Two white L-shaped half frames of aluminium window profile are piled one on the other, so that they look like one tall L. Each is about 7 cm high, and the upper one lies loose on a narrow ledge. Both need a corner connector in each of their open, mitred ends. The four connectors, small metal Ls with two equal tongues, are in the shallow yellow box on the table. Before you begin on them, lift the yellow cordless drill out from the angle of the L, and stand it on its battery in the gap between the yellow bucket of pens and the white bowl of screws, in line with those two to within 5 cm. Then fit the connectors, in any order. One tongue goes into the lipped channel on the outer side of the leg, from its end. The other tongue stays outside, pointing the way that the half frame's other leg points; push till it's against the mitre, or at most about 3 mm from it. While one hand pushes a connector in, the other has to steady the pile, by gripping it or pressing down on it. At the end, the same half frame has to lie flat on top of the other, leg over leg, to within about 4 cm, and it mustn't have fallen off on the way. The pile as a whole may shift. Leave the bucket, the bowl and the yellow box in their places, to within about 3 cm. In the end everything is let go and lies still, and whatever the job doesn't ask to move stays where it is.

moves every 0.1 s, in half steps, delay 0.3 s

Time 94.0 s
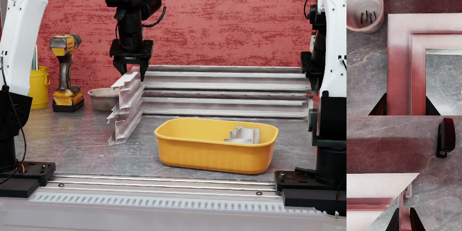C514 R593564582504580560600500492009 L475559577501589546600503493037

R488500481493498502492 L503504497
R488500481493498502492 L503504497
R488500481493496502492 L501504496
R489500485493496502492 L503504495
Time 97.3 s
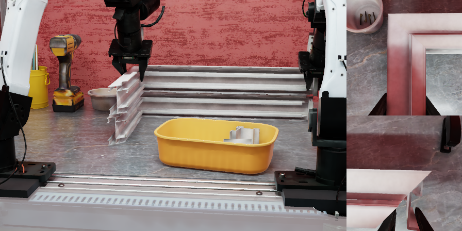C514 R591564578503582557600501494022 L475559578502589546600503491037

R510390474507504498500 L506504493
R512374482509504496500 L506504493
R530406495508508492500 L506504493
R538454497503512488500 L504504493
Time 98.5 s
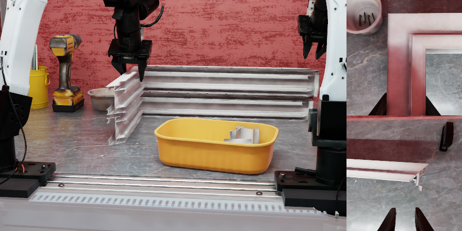C514 R585542568496582556600506497023 L475559578503589546599503489037

R511498507 L504504493
R503500503 L506504493
L506504493
L506504493
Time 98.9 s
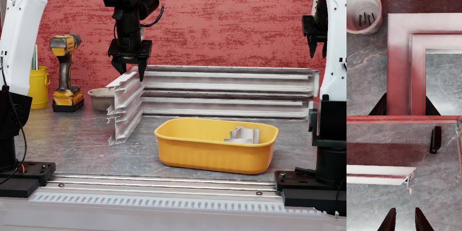C514 R590542570503581558600501493023 L475559578503589546599503489037

L504504493
L506504493
L504504493
R482502481495504503500 L503504495
R467504465489508503500 L505504495
R450506443482514506500 L505504495
R437506421478516507500 L505504497
R437504413478518507500 L505504497
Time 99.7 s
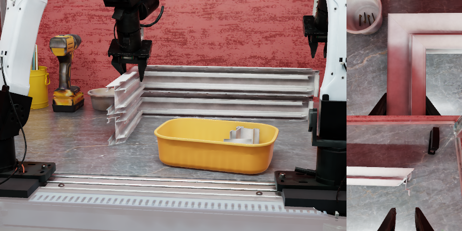C514 R590542570504581558600501492023 L475559578503589546599503489037

R442510406478522507500 L504504499
R445518404476524507500 L504504499
R448524407476524505500 L504504499
R449524405477524503500 L504504501
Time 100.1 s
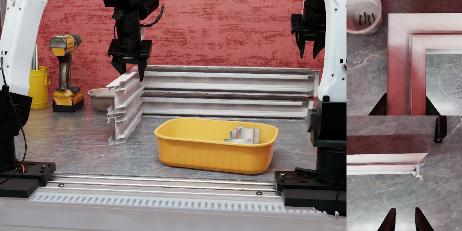C514 R581541563505585552599502487023 L475559578503589546599503489037

R451526404480526499500 L504504501498498500490
R457524407482526498500 L503504503
R457526407487526495500 L503504503
R460528410490526491500 L505504505
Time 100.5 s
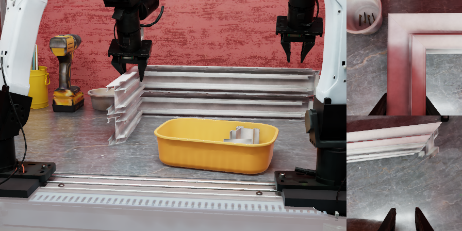C514 R571543553507589544598503479023 L475559578503589546599503489037

R463528413492524490500 L505504505
R467528416497524489500 L505504505
R469530416499526487500 L504504507
R474530420501526486500 L504504507
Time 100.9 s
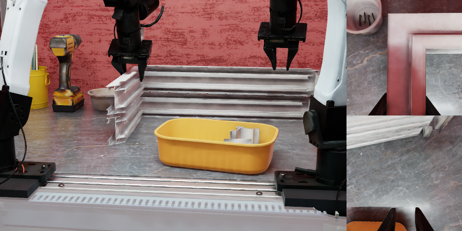C514 R561546542511591540596501473023 L475559578502589546599503489037

R476532420503524486500 L504504509
R478534421508524485500 L504504509
R481532425510524486500 L504504509
R482532428515522487500 L503504511
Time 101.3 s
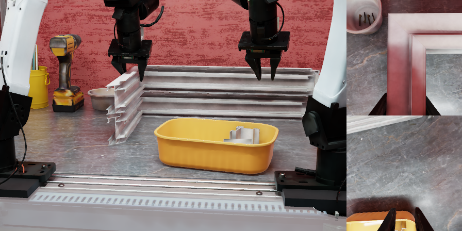C514 R551550532516591539595497468023 L475559578502589545599503489037

R484534430519522488500 L503504511500500500490
R489534434519520488500 L503504511
R488532439523520489500 L503504511
R489532444525520490500 L503504511
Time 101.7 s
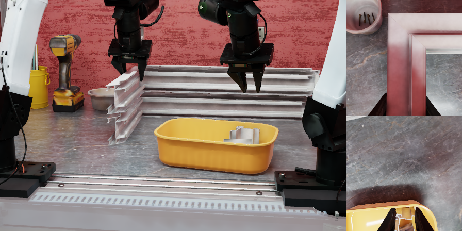C514 R542556522520588543593496464023 L475559578502589545599503489037

R492536447526518488500 L503504511
R509526463521516489500 L503504511
R515518473521516489500 L503504511
R516514477519514488500 L503504511
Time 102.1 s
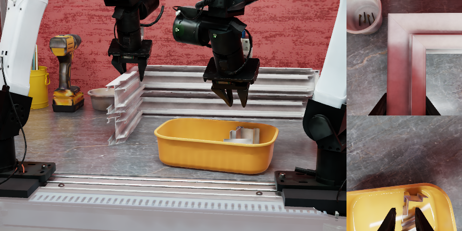C514 R533561512522584550592498461023 L475559578502589545599503489037

R514516475518510486500 L503504511
R518514476516506485500 L503504511
R525510481513506487500 L503504511
R528508484512506484500 L503504511
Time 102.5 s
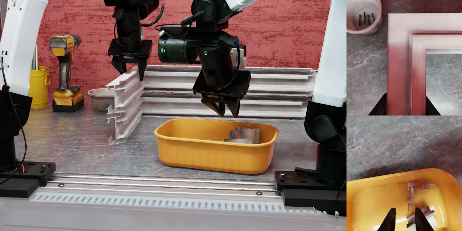C514 R529565507524580555590502457023 L475559578502589545599503489037

R528506486512506484500 L503504511
R526506486511504482500 L503504511
R526504486510502484500 L504504509
R529500489510502484500 L504504509
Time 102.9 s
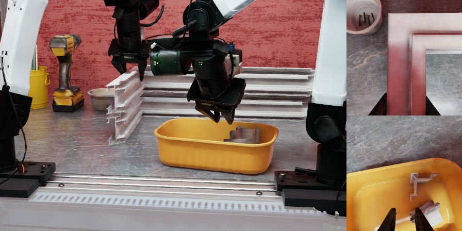C514 R527567504525578558589504456023 L475559578503589545599503489037

R532496493508502483500 L504504509
R536496496509502481500 L503504511
R537494499507500481500 L504504509
R535494498507500481500 L504504509
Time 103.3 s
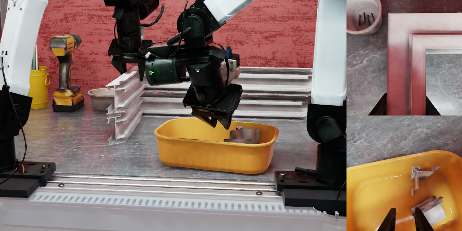C514 R525569502525577559589506455023 L475559578503589545599503489037

R535492498505498481500 L504504509
R533494498504498483500 L504504509
R530496497501500486500 L504504509
R519498498500500490500 L503504511
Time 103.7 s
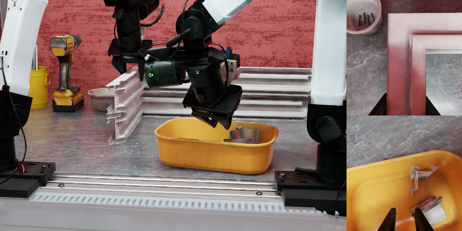C514 R526569502527575560589505454023 L475559578503589545599503489037

R509498498 L504504509
L504504509
L504504509
L504504509
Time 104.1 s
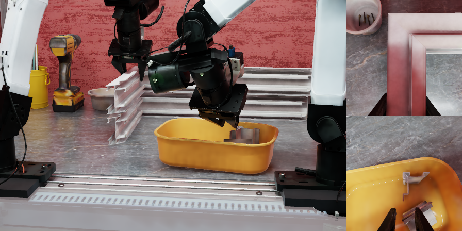C514 R529568502532572561589500454023 L475559578503589545599503489037

L504504509
R502504509 L504504509
R506508518 L504504509
R510514527501500502500 L504504509
R507516532 L504504509
R500514533504498507500 L504504509
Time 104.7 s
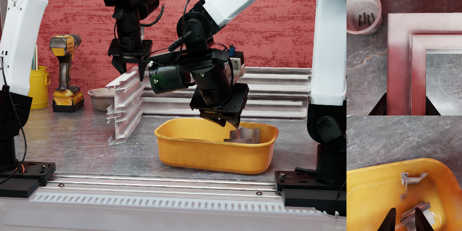C514 R530568502532572561589499454023 L475559578503589545599503489037

R491506527504498509500 L504504509
R487506520504496509500 L504504509
R486510515504498509500 L504504509
R491514512502498509500 L502504511
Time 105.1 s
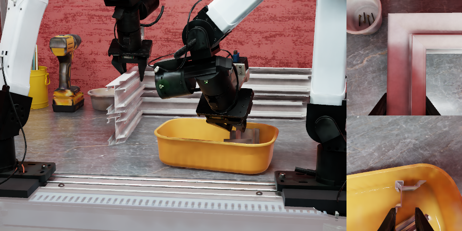C514 R534571505535571561589496454023 L475559578503589545599503489037

R491520510500500508500 L504504509
R494526507498500508500 L504504509
R495528503496502507500 L504504509
R498526500492502506500 L504504509
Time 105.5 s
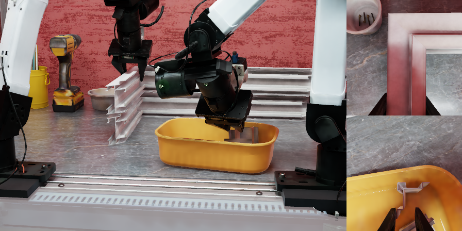C514 R533572507533570564590498455023 L475559578503589545599503489037

R501526496489502503500 L504504509
R503524495489502502500 L504504509
R506524493487502501500 L504504509
R506524493487504501500 L502504509
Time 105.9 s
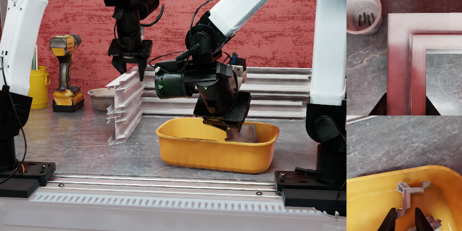C514 R531572509530568567590503456023 L475559578503589545599503489037

R508522492488502499500 L503504511
R509520490488502497500 L504504509
R509518488488502497500 L504504509
R511518488489502495500 L504504509
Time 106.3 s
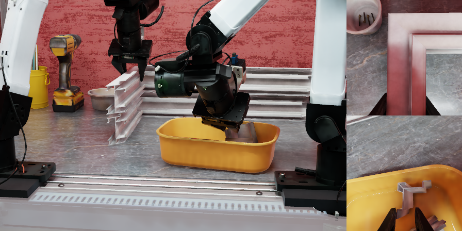C514 R531572509529568567590505456023 L475559578503589545599503489037

R512518486489502495500 L504504509
R512518486489502495500 L504504509
R512518486489502495500 L504504509
R513516487489502495500 L502504509
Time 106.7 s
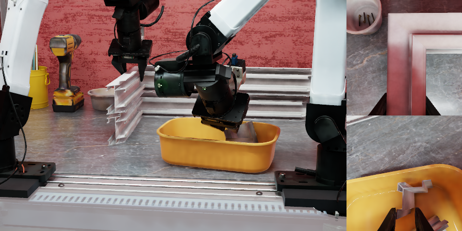C514 R530573510529568567590505456023 L475559578503589545599503489037

R513512487489502495500 L504504509
R515508487487502495500 L504504509
R517502490487502495500 L504504509
R517494490487502495500 L504504509
R517490488489502495511 L504504509
R517486488489500495511 L504504509
R513488489492500498506 L504504509
R506488491494500499500 L503504511
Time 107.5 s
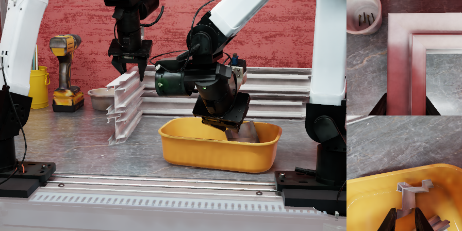C514 R531573510530569566589504455025 L475559578503589545599503489037

R504490493 L504504509
R501490494 L504504509
R501490494 L504504509
R501490494 L504504509
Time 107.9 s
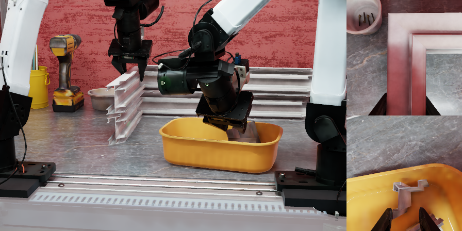C514 R533573509531571563589502454033 L475559578502589545599503489037

R501490494 L504504509
R497492495 L504504509
R494494499 L504504509
R491496502 L504504509
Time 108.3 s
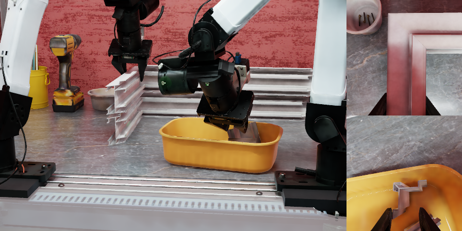C514 R534572509532571562589500454033 L475559578502589545599503489037

R492496506503500505500 L504504509
R492496506503500505500 L504504509
R490496506503500505500 L504504509
R490496506503498505500 L504504509
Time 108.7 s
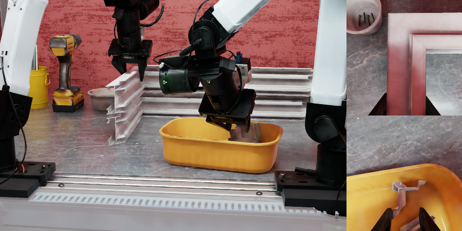C514 R535572508533572561589498454033 L475559578502589545599503489037

R490496506 L504504509
R492496506 L504504509
R492496506 L504504509
R495496505 L504504509
R497496505 L504504509
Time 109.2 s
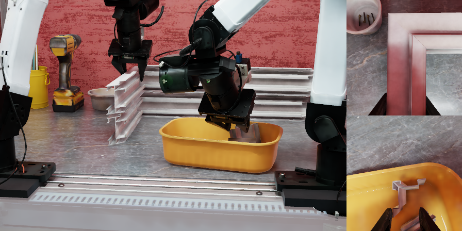C514 R534572507533573560589498454033 L475559578502589545599503489037

R499496504 L504504509
R501496504 L504504509
R501496502 L504504509
R501496502 L502504509
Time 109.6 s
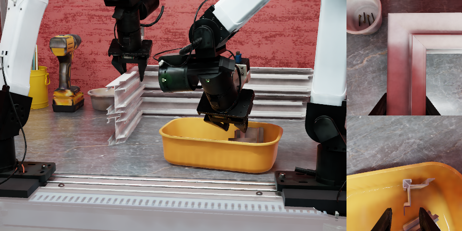C514 R533572508531573561589500454033 L475559578502589545599503489037

R501498502 L504504509
R503500503 L504504509
R503502503 L504504509
R505508505 L504504509
R507512504502498499500 L504504509
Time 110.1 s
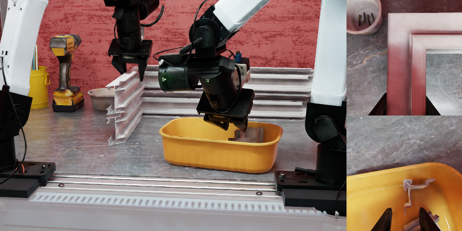C514 R533572508531573561589500455033 L475559578502589545599503489037

R509516504500496498500 L504504509
R514518503 L504504509
R513518505500496498500 L504504509
R511518507 L504504509
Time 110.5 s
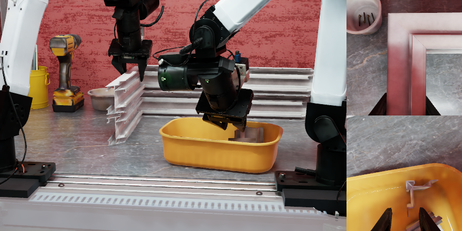C514 R533572509530572562589501455033 L475559578502589545599503489037

R509516504 L504504509
R508510502 L504504509
R508508500 L504504509
R511508498 L504504509
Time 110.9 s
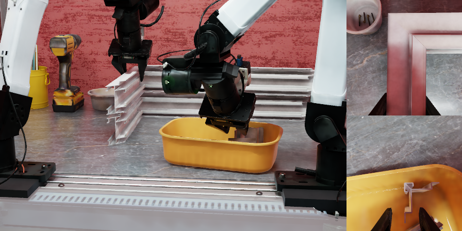C514 R534574509529572563590501457033 L475559578502589545599503489037

R511508498 L504504509
R511508498 L504504509
R508506500 L504504509
R504504499 L504504509
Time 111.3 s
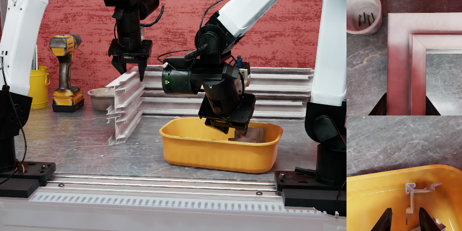C514 R534574510528572563590502457033 L475559578502589545599503489037

L504504509
L504504509
L504504509
L504504509
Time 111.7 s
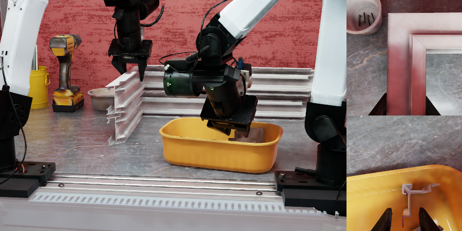C514 R535575510529572563590501457033 L475559578502589545599503489037

L504504509
R500500500500498500467 L504504509
R500500500500498500467 L504504509
R500500500500498500487 L504504509
R500500500500500500492 L504504509
R500500500500500500492 L504504509
R500500500500500500492 L504504509
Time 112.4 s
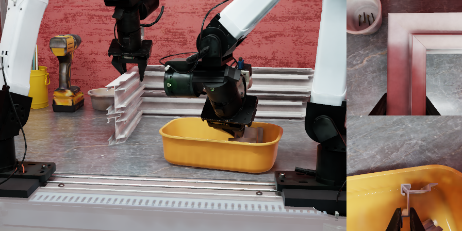C514 R535575510529572563590501457009 L475559578502589545599503489037

R498482500 L504504509
R496466499 L504504509
R495432495 L504504509
R492404492 L504504509
R502382484 L504504509
R514374475497500495492 L504504509
R523412475496502491492 L504504509
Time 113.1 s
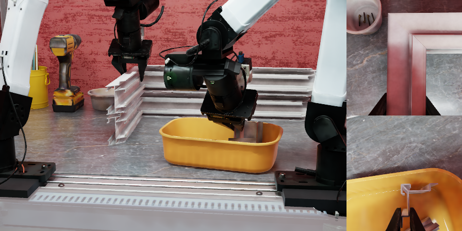C514 R534570510528572564590502457009 L475559578502589545599503489037

R525452481495502488492 L504504509
R524486487495502486492 L504504509
R514494491496502491492 L502504509
R506496493 L504504509
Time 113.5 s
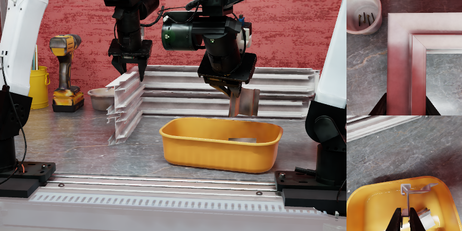C514 R533553508526572565591506458009 L475559578502589545599503489037

R503496495 L504504509
R499496496 L504504509
R497496497 L504504509
R496498499 L504504509
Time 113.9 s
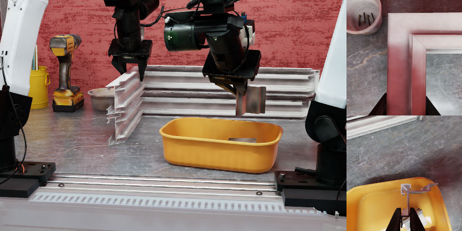C514 R535553507529572563590501457009 L475559578502589545599503489037

L504504509
L504504509
L504504509
L504504509
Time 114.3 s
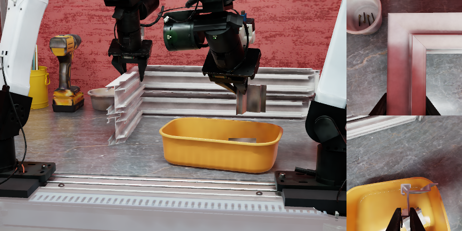C514 R535552507530572563590500457009 L475559578502589545599503489037

R489500502500490500492 L504504509
R479500503500480500492 L504504509
R462500505502466499492 L504504509
R451500507502456499492 L504504509
R445500507504448499492 L504504509
R444500511505446497492 L504504509
R441500513507444498492 L504504509
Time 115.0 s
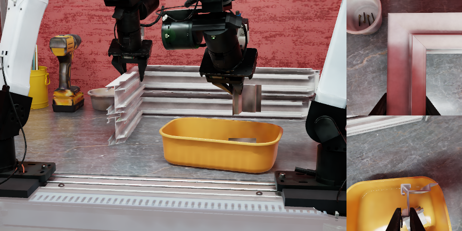C514 R532552507525572565594499465009 L475559578502589545599503489037

R437500514506442499492 L502504509
R436500511506440499492 L504504509
R430498510504440501492 L504504509
R428496509504440501492 L504504509
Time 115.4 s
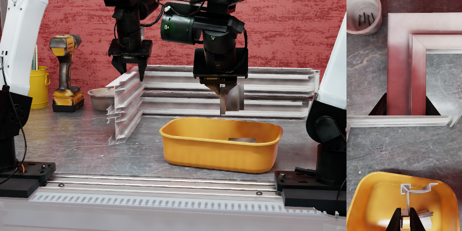C514 R525552507509571569599497490009 L475559578502589545599503489037

R426496509503440503492 L504504509
R426496509505440505492 L504504509
R426494509505440505492 L502504509
R424492508505440505492 L504504509
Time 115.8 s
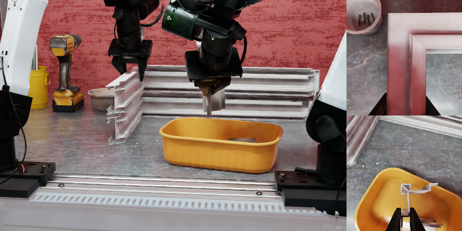C514 R517553508492571570598493518009 L475559578503589545599503489037

R422488508504438507492 L504504509
R422488508504438509492 L504504509
R422490506506436508492 L504504509
R421490504506436508492 L504504509
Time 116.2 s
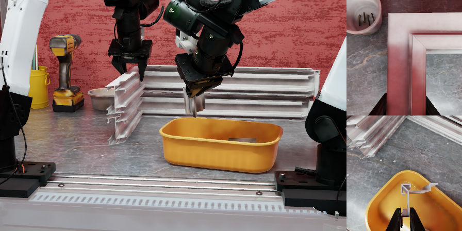C514 R509554509476572565590490543009 L475559578503589545599503489037

R419492501506436508492 L504504509
R419490503506436510492 L504504509
R417482503505434512492 L504504509
R413474504507434514492 L504504509
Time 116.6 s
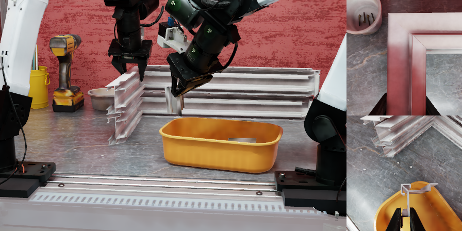C514 R502554510461573556575489566009 L475559578503589545599503489037

R408464505508434516492 L504504509
R408460505510434519492 L504504509
R410460505510434517492 L504502509
R413474504510436517492 L504504509
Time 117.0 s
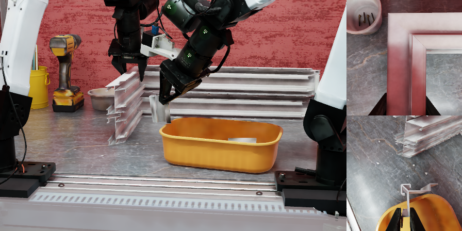C514 R495557510451577541554489584009 L475559578503589545599503489037

R415486502508436516492 L504504509
R428508501508450516492 L504504509
R438522502508462518492 L504504509
R448524504509476521492 L504504509
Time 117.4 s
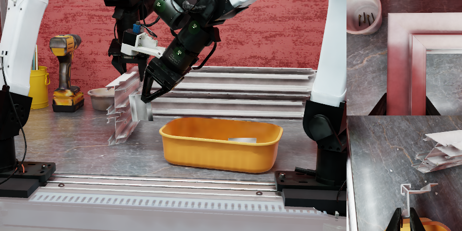C514 R485557511442577526529490595009 L475559578503589545599503489037

R453526505507484520492 L504504509
R462530505508488518492 L504504509
R466526506506490518492 L504504509
R468518505506492518492 L504504509
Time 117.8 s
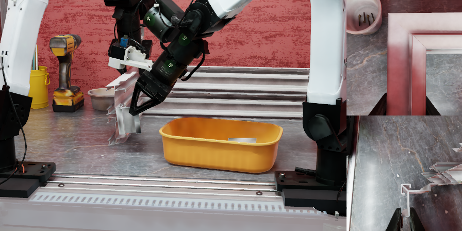C514 R479565511439577517515490598009 L475559578503589545599503489037

R470502503506492520492 L504504509
R473498502506492518492 L504504509
R473498500506492518492 L504504509
R475504500504492515492 L504504509
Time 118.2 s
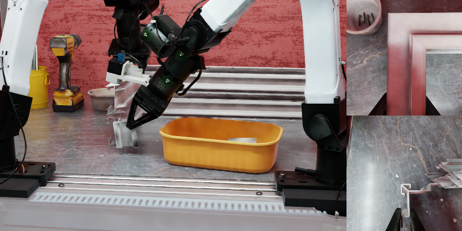C514 R477572512439577517514490598009 L475559578503589545599503489037

R478508497503492515492 L504502509
R476506496503492515492 L504504509
R476506496503492515492 L502504509
R476500496503492515492 L504504509
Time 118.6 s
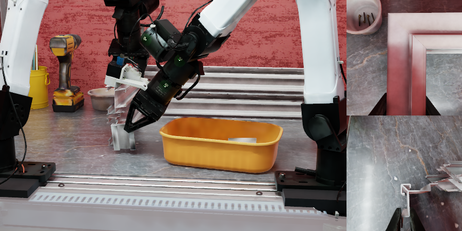C514 R476574512437576518515489598009 L475559578503589545599503489037

R479498495503492513492 L504504509
R483496492503492513492 L504504509
R483496492501492513492 L504504509
R485496492502492511492 L504504509
